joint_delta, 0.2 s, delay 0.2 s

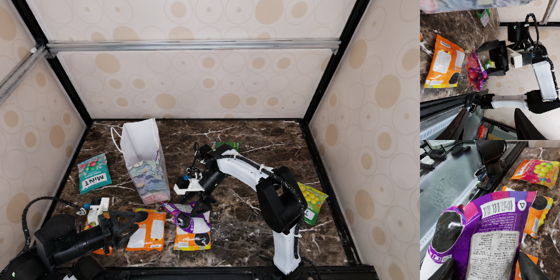R joints 36 111 85 -69 -59 -81, 193 14 146, -55 66 -51, 83 51 -23, 68. L joints -36 13 35 -43 19 -84, 113 150 239, 51 -79 -34, 19 -28 94, 51. Camera -129 -57 884, 64 -1 -77, -1 -100 0

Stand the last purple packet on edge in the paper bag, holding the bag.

R526500508499424438497 L500500500500500500501
